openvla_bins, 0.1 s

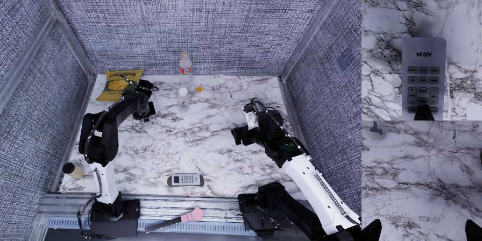R 259 32 791, -20 -21 96, 95 -27 14, 92. L -180 -28 982, -6 23 97, 96 -24 12, 0. Camera 882, -3 -51 -86

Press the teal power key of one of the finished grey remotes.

128 128 128 128 128 128 255 128 129 130 128 128 128 0
